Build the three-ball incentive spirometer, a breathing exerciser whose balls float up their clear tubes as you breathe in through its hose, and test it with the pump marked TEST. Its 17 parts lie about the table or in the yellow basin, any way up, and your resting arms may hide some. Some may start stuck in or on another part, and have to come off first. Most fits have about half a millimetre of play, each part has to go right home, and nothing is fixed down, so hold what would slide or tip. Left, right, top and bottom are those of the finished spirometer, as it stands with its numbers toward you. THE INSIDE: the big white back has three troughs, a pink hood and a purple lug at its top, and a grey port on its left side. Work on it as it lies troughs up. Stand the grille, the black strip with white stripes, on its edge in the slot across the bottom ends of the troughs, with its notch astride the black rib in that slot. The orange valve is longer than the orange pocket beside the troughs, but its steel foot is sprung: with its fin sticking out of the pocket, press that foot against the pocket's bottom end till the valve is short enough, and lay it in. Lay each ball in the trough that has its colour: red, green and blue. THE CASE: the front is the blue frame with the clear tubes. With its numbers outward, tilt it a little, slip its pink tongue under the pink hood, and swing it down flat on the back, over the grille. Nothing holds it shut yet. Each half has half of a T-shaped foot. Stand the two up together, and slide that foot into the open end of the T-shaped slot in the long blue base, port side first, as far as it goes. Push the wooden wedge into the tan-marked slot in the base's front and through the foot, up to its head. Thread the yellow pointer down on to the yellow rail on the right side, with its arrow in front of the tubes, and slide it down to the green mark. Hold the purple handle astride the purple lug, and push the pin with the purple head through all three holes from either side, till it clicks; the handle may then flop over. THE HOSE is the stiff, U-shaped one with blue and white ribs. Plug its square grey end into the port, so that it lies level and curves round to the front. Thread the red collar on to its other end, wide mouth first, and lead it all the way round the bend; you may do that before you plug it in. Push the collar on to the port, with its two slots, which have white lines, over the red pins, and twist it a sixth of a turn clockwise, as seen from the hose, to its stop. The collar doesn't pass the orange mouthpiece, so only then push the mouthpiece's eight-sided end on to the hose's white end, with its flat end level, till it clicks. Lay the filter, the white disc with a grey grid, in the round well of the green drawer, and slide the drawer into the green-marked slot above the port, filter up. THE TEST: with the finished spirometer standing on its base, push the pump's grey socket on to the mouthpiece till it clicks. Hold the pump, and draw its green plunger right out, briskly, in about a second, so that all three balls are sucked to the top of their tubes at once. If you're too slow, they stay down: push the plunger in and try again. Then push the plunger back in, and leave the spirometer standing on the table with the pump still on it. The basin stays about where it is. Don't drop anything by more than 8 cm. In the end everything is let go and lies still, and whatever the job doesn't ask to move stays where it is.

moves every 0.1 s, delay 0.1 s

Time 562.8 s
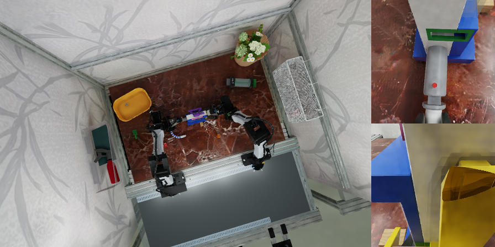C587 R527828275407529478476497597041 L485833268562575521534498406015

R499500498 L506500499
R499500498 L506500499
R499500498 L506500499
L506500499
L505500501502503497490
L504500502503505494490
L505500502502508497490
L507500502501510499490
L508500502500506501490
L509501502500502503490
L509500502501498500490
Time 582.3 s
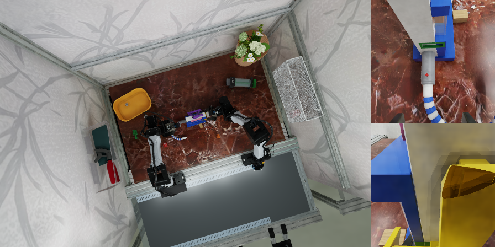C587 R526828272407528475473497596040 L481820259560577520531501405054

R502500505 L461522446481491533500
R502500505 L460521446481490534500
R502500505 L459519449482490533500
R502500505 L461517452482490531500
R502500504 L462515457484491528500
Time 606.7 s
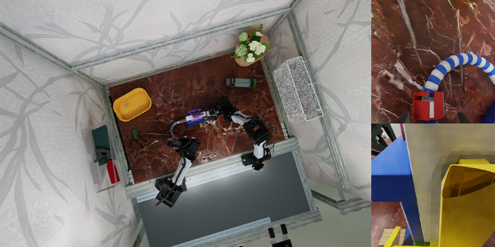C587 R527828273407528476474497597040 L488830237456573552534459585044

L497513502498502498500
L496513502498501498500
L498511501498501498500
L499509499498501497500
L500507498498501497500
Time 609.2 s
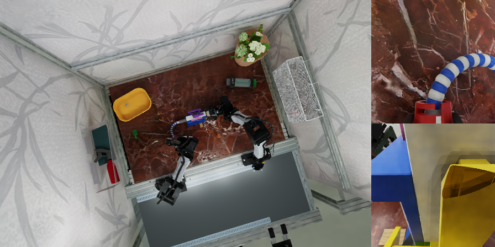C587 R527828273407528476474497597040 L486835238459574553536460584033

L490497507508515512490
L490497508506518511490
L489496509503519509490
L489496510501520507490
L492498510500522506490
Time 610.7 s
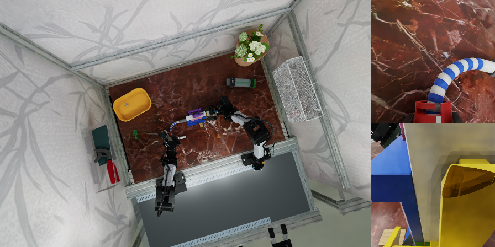C587 R527828273407528476474497597040 L476834245499566575586463534033

L502498512502518504490
L502497512502518504490
L502497513502519504490
L502497512502515502490
L504497512502517502490
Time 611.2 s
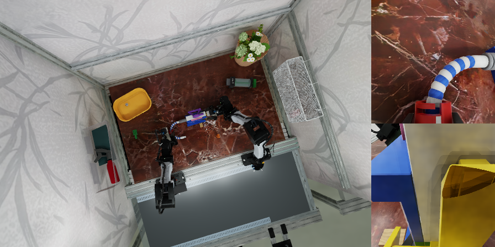C587 R527828273407528476474497597040 L475834248513566574593466514033

L503497512502519503490
L503497512502516502490
L503497509502511501490
L504498506502507500490
L503497506502504500490
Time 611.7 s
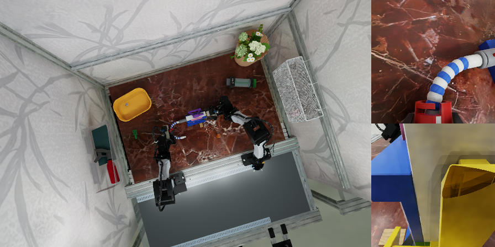C587 R527828273407528476474497597040 L475834250522567571595468500033

L503497506502503499490
L503497506
L502497506
L502497505
L502497504
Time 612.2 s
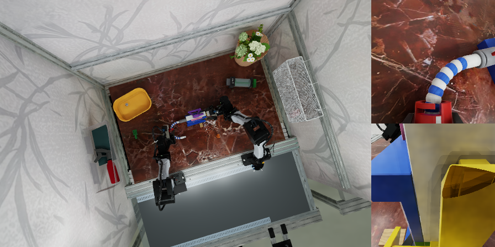C587 R527828273407528476474497597040 L475834250524567570595468498033

L502497503
L502497503
L502497503
L502497503
L501497502
L501497502
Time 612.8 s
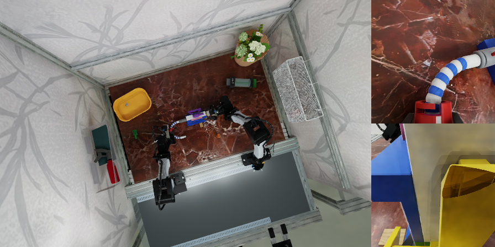C587 R527828274407528477475497597040 L475834251524567571595468498033

L501497502
L501498502
L501498501
hold
L498502498
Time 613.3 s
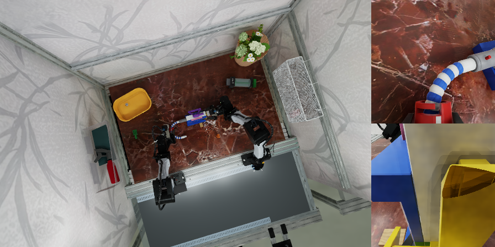C587 R527828274407528477475497597040 L476833252526565571594467496034

L498502498
L498502499
L498502498
L499502502498505502490
L500502505497511502490
L502501508496517502490
L503501507496521502490
L506503503497523502490
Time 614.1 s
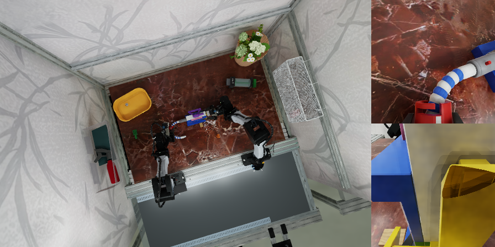C587 R527828274407528477475497597040 L475833255531566568594469487034

L506503502498523502490
L506502502499524502490
L506502502499524502490
L507501502499524501490
L507501502500523501490
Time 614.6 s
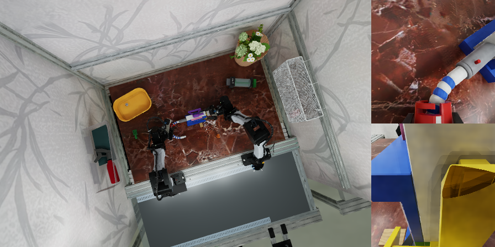C587 R527828274407528477475497597040 L477833259547569556588471463034

L507501501500523501490
L508500501500523500490
L508500500499523500490
L509499501500524500490
L509499500500524500490
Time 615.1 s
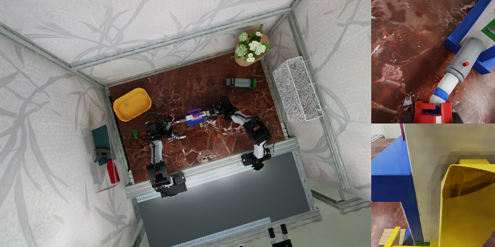C587 R527828274407528477475497597040 L478834262558570541575472440034

L511498499500524499490
L510498497500517498490
L511498496500517498490
L511498497500518498490
L510498497499515498490
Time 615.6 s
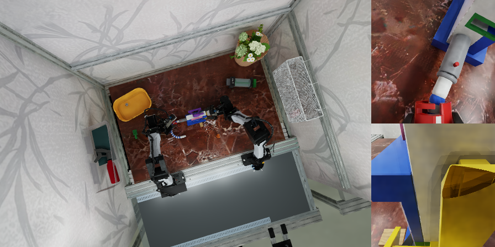C587 R527828274407528477475497597040 L480834265565571527560474425034

L511498497499517497490
L511497497499518498490
L509498496499515497490
L508498494499510497490
L506498494500506497490
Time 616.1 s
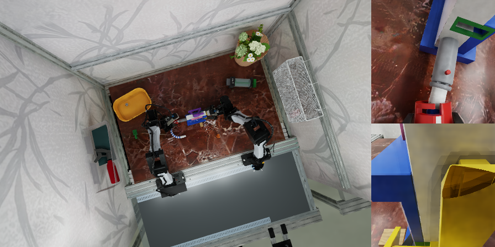C587 R527828274407528477475497597040 L482834266568572515546474415034

L506498495499503497490
L505498495498502497490
L505498496498501497490
L505498496497501497490
L505499496497501497490
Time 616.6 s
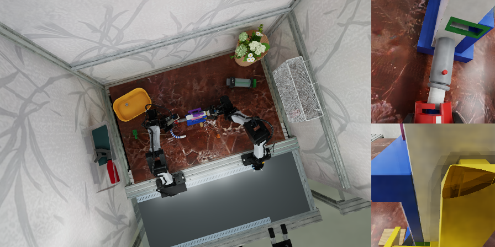C587 R527828274407528477475497597040 L482833266569571514543475413034

L504499496498501497490
L504499496
L502500496
L501501497
L501501497
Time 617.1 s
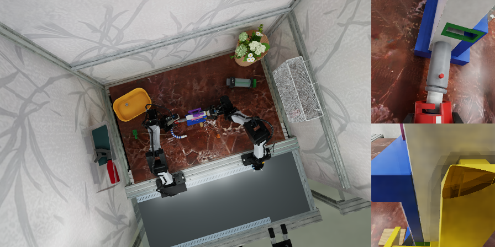C587 R527828274407528477475496597040 L483833266571570513541474413034

L501501497
L501501497
L501501498
L501501498
L500501498
L500501498
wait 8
L501500501499502500490
L502499502499505500490
L503499502499507501490
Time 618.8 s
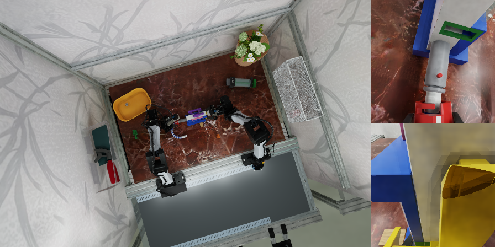C587 R527828274407528477475497597040 L483833265571570511541472413034

L503498504499509501490
L503498504500509501490
L502499503499509501490
L502500502499508501490
L502499502499508502490
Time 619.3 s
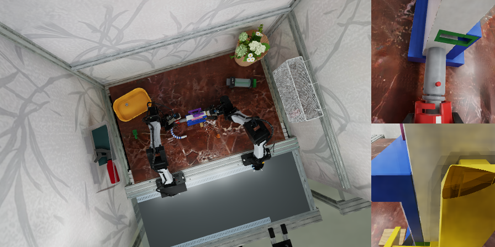C587 R527828274407528477475497597040 L485833266572569503532470410034

L502499502500506502490
L502499503501504502490
L503499503
L505499503
L506499504
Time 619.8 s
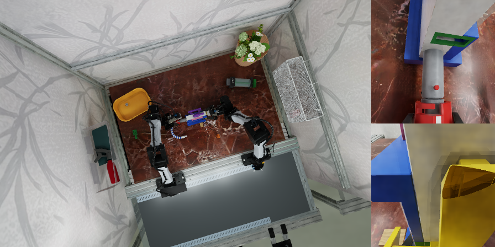C587 R527828274407528477475497597040 L486833266572570499528470409034

L506499504
L506498504
L505498504
L503498503
L501498502
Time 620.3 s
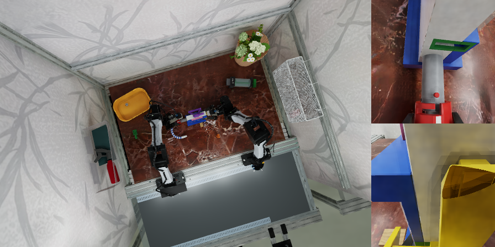C587 R527828274407528477475497597040 L487833267571570499527471408034

L501498502
L501498502
L501499502
hold
hold
hold
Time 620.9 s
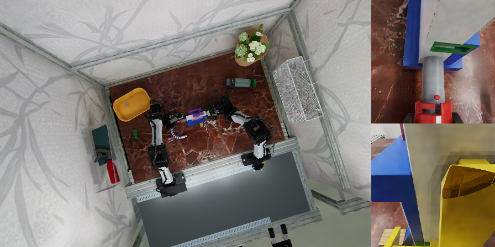C587 R527828274407528477475497597040 L488833267571570498527471408034

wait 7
L500499501498499499490
L501499500495499497490
L502499501495499497490
L503498501497499498490
L504499501
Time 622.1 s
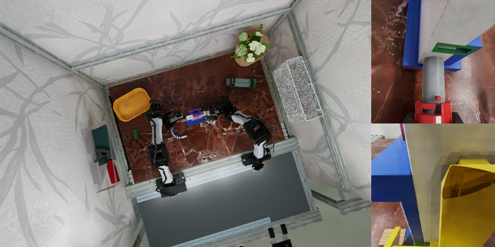C587 R527828274407528477475497597040 L488833267572570495527466410034

L504499501
L505499501502500499490
L505499502504500499490
L506499502506500500490
L506499502508500500490
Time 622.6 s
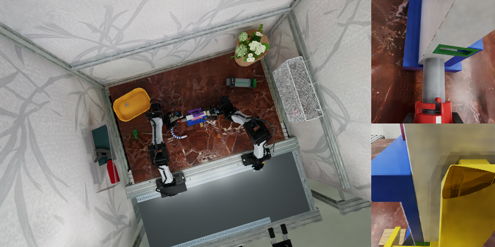C587 R527828274407528477475497597040 L488833267572569495527465410034

L504498501506500501490
L503498501504500501490
L503498501501500501490
L502498501
L503497501502500501490
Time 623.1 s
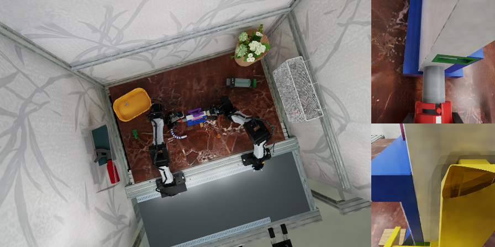C587 R527828274407528477475497597040 L490833268573569498527468409034

L504497501505500502490
L504497501505501502490
L503497501505501502490
L503497501504501501490
L503497501504501501490
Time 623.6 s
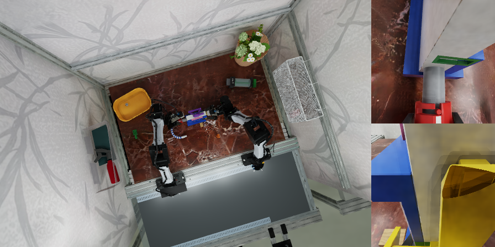C587 R527828274407528477475497597040 L490833268572569498528468410034

L503497501504501501490
L503497501504501501490
L503497501503501501490
L503497501
L503497501
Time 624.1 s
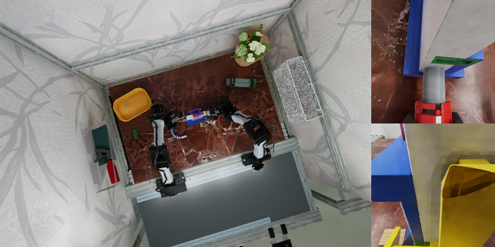C587 R527828274407528477475497597040 L490833268571570500528471409034

L503497501
L503497501
L502497500
L502497500
L502497500
L502497500
L502497500
L502497500
L502498500
L502498500
L502498500
L502498500
L501499500506501500490
L501499500511501502490
L501500501516501503490
L501500502518501504490
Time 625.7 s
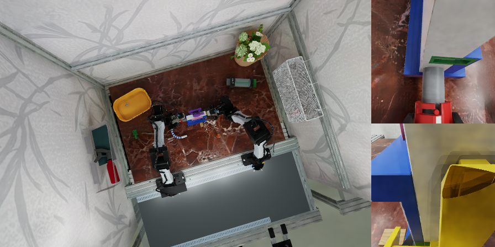C587 R527828274407528477475497597040 L490833268570572505529478407034

L500500503518501504490
L500500504519501504490
L500500505519500504490
L500500505519500504490
L500500505519500504490
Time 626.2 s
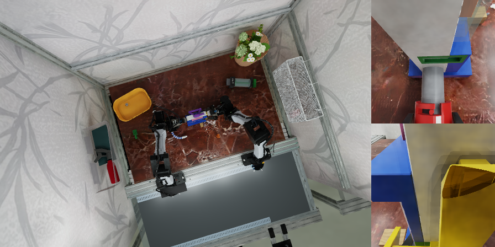C587 R527828274407528476474497597040 L490833268565573521529502404034

L500500505519501504490
L500500505514501503490
L500500505509501501490
L500500505505501500490
L500500504
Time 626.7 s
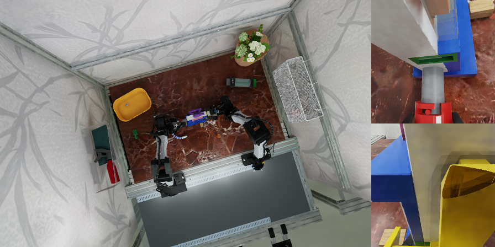C587 R527828274407528476474497597040 L490832268561572533528519406034

L500500504
L500500504
L500500503
L500500503
L500500503
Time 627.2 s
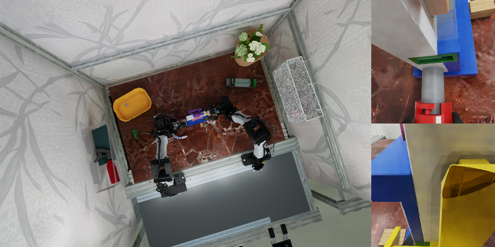C587 R527828274407528476474497597040 L490832268561572533528520406034

L500500503
L500500503
L500500503
L500500503
L501500503
L500500502501500500517
L500500501501500500517
L499501501500500500512
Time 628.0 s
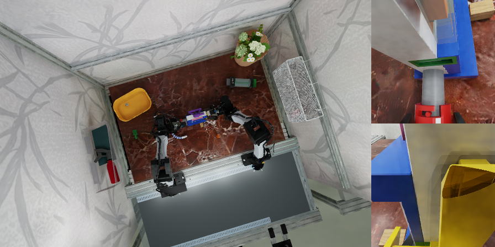C587 R527828274407528476475497597040 L493831268563570533526521406043

L487506501498496504500
L480510502497494506500
L478512502497493507500
L478512502490494505500
L480511501482494503500
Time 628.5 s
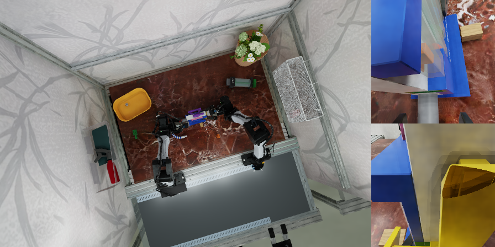C587 R527828274407528477475497597040 L496829268567567532524521405049

L486510501476496501500
L491515496472498499500
L494520488468499497500
L495520484466499496500
L495518484466499496500
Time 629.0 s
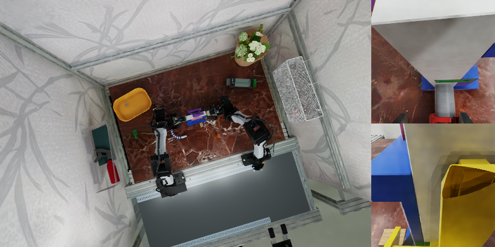C587 R527828274407528477475497597040 L493828272569570519527500404049

L495516484466500496500
L495514484467500496500
L495512484467500495500
L495511483475500497500
L496510483482500498500
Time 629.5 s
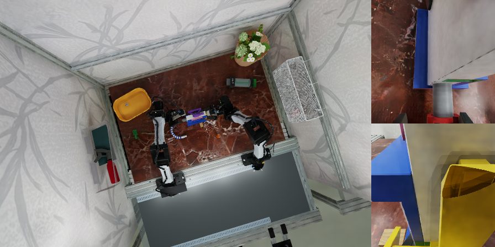C587 R527828274407528477475497597040 L492830272574567498526468409049

L496510483487501500500
L497510487490501500500
L497511490492501501500
L497512490492500501500
L497511492493500501500
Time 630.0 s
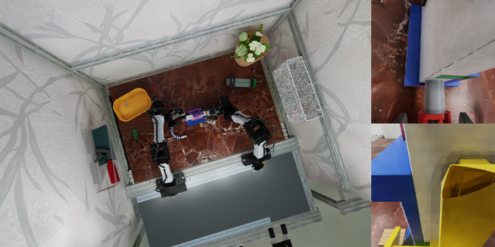C587 R527828274407528477475497597040 L492831270575566492525460412049

L497507494495500501500
L497504497
L497501499
L498501500
hold
